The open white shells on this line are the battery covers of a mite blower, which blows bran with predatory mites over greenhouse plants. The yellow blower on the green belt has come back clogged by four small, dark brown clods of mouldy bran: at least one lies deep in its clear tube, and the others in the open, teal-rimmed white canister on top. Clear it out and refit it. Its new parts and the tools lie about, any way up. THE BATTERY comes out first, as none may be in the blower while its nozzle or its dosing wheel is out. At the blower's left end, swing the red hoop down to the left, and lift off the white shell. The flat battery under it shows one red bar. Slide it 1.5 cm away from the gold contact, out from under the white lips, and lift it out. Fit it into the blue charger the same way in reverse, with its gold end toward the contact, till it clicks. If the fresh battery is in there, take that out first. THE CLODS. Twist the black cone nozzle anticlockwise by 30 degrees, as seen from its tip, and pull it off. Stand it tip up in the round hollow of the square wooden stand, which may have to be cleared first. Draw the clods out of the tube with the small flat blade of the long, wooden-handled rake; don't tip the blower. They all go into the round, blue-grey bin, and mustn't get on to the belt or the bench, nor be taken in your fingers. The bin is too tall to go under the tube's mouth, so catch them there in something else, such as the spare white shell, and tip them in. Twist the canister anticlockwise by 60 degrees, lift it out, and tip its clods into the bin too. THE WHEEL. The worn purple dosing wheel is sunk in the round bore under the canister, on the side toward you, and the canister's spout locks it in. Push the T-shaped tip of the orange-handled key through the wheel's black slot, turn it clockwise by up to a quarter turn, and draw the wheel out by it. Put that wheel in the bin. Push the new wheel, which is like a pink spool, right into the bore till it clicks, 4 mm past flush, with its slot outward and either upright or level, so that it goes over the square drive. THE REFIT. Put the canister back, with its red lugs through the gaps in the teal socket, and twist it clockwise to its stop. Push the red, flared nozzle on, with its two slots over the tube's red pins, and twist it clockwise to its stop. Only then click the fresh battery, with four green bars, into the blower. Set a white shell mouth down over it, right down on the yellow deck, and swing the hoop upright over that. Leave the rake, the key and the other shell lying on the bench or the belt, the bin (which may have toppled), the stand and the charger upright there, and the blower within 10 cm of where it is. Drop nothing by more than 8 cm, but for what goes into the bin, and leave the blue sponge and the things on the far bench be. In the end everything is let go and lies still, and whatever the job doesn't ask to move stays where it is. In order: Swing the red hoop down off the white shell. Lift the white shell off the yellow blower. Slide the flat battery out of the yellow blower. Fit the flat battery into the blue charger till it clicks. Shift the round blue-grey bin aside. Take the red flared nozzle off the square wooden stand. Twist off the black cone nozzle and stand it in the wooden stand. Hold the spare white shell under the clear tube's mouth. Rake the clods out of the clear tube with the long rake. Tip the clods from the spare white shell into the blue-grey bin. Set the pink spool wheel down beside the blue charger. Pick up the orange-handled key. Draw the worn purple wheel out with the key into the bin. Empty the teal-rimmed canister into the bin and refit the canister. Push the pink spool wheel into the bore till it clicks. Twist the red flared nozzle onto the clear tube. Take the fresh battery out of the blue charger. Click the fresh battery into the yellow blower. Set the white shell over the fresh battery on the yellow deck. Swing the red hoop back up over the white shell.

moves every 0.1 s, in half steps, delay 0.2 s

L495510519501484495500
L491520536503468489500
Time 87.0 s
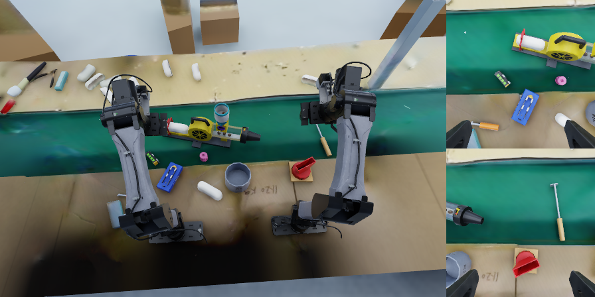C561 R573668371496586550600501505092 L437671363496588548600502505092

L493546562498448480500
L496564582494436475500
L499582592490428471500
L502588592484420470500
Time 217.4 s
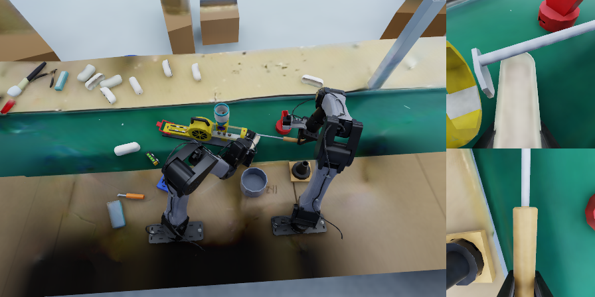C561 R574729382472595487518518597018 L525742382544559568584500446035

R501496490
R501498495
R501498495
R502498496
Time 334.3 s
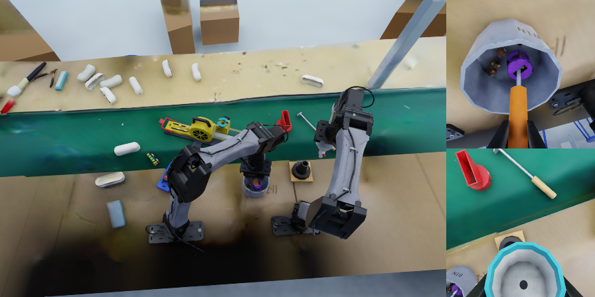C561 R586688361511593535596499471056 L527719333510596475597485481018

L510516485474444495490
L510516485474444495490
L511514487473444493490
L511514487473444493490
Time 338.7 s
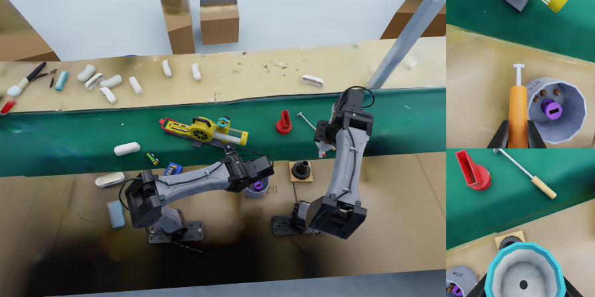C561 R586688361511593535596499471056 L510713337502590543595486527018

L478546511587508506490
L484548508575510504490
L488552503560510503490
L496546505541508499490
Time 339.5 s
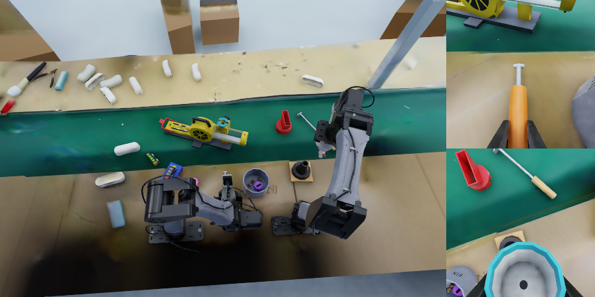C561 R586688361511593535596499471056 L499738335493555583600502507018

L496514505513502494490
L493508504514502496490
L491506501511502498490
L490506499508502498490
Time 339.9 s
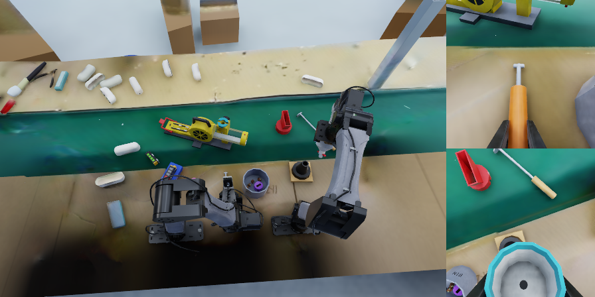C561 R586688361511593535596499471056 L500741335493553585600501507018

L490506499506502499490
L489506497506504499514
L489506497504504500514
L489506497504504500512
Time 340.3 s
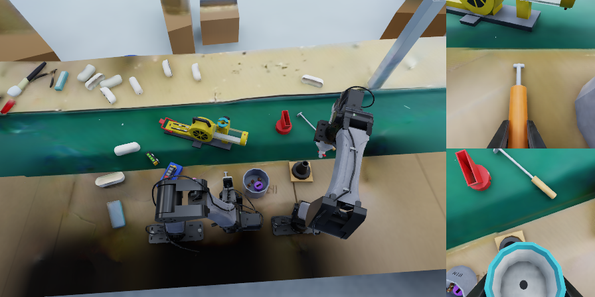C561 R586688361511593535596499471056 L500741336494551586600500507018

hold
L503496501
L501494502
L501494502
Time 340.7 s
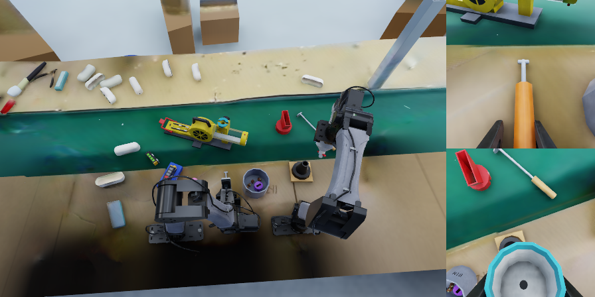C561 R586688361511593535596499471056 L498743335494551586600500506030

L499494503
L499494503
L499496503
hold
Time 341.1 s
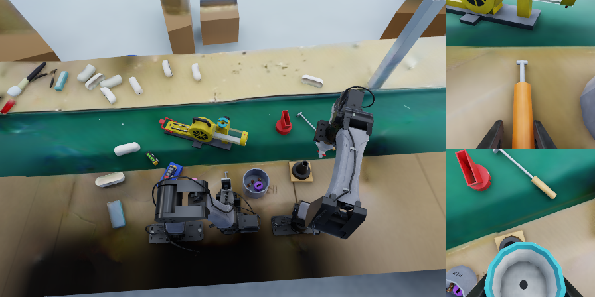C561 R586688361511593535596499471056 L499742335495550586600500506030

hold
L487486489500496504500
L475476478500492507500
L476464468501494509500
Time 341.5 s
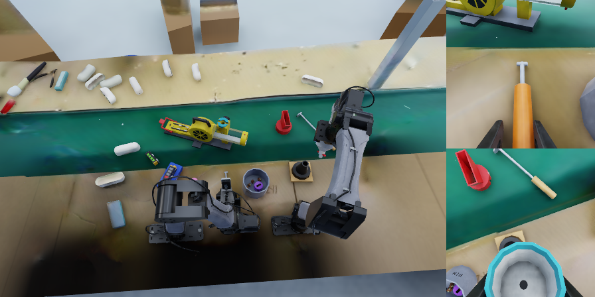C561 R586688361511593535596499471056 L498742335495550587600500506030

L485456463500494507500
L490460460492500514500
L491466459483504522500
L487476463461516535500
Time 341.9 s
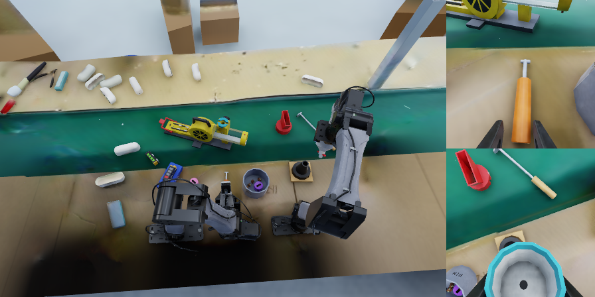C561 R586688361511593535596499471056 L498738330496548587600501504030

L486484469443526546500
L475486478430536551507
L468488486422542556507
L458490497419548556507
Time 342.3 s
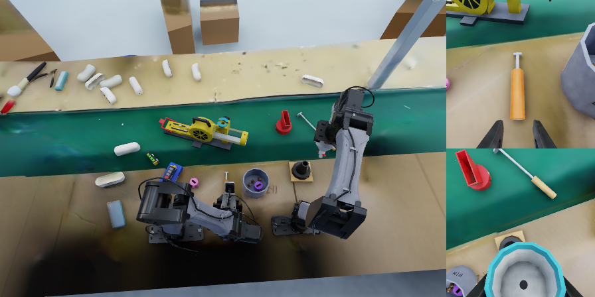C561 R586688361511593535596499471056 L499734326499561580599509495032

L455488499417554552500
L450488502418560547506
L450484502418562538500
L446484500418564531506
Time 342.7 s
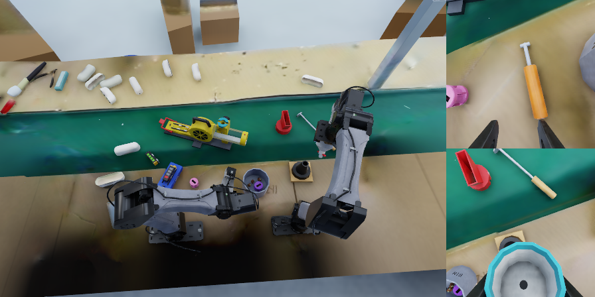C561 R586688361511593535596499471056 L494731329494580559595523479040

L446480500417566522500
L442480497419566516506
L442482497417564513500
L442484497421556508505
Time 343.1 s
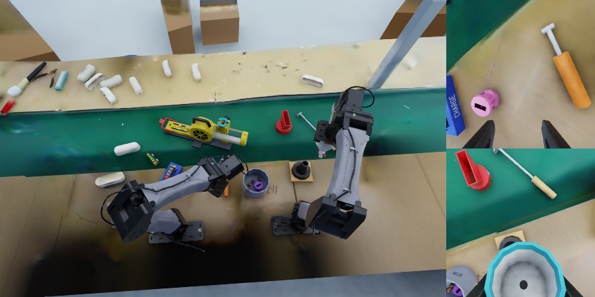C561 R586688361511593535596499471056 L482728336486595527582527450048

L444484501425548503500
L460486503441530498500
L474488507455516495500
L494490494470508492500
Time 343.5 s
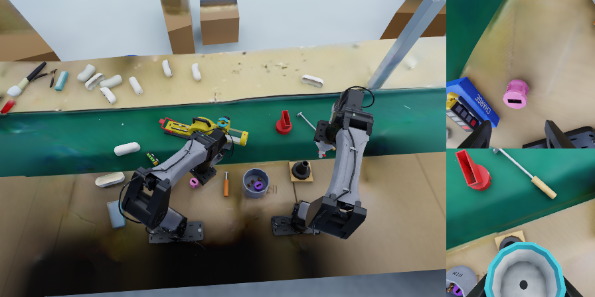C561 R586688361511593535596499471056 L471727342478598499568515428054

L505490485478504490500
L510490478482502490500
L511490479484500489500
L512490481485498490500
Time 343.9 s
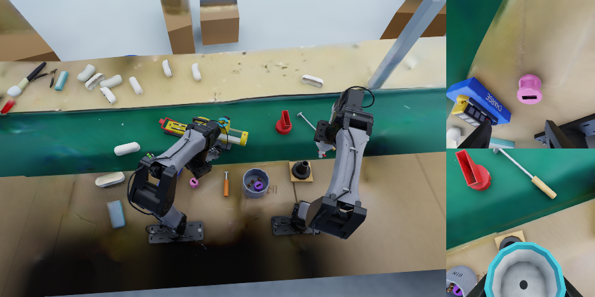C561 R586688361511593535596499471056 L467727345476597491564509424054

L512490481485496490500
L509494483488496491500
L507498484489496493500
L505500490492498495500
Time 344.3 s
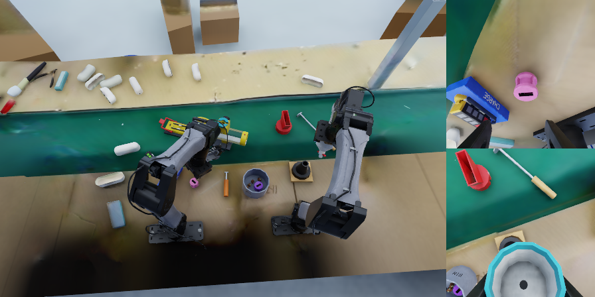C561 R586688361511593535596499471056 L468725344478597488564505423054

L504500495
hold
hold
hold
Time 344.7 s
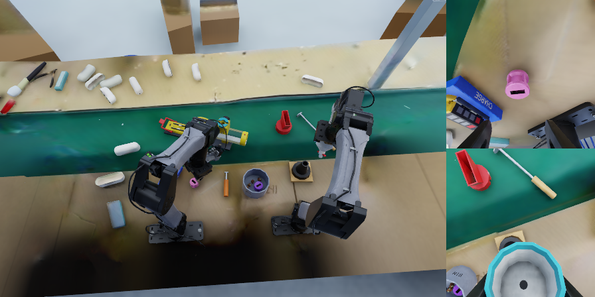C561 R586688361511593535596499471056 L469725342481597484565500424054

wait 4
L502518511506502499500
L505538520510502497500
L501560518510502497500
L497576511508502498500
L493574500504502500500
